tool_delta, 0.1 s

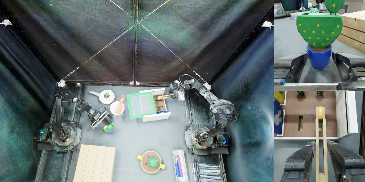R 254 1123 498, -65 75 -9, -15 -1 99, 19. L -171 1190 270, 73 20 -65, -67 1 -75, 52. Camera 1220, 2 90 43, 100 -2 0

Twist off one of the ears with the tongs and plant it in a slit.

R498500502500500500488 L500500500500500500489
